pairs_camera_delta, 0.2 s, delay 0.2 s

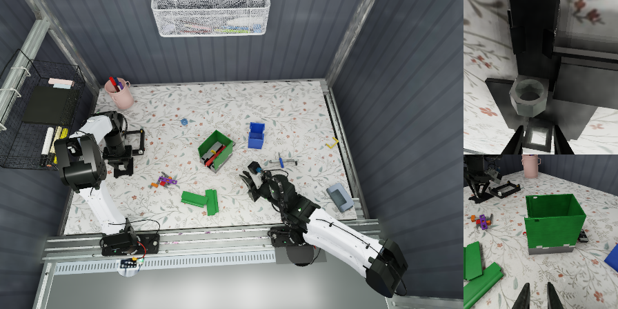R 44 74 897, -69 -41 60, 68 -65 34, 17. L -451 50 1032, -11 69 72, 97 -8 22, 28. Camera 965, 0 -46 -89

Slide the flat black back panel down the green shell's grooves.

R: position x=+0 y=+0 z=+0 rotation rx=+0.0 ry=+0.0 rz=+0.1 grip=+1 | L: position x=+0 y=+1 z=+1 rotation rx=-0.3 ry=+0.1 rz=+0.1 grip=-1
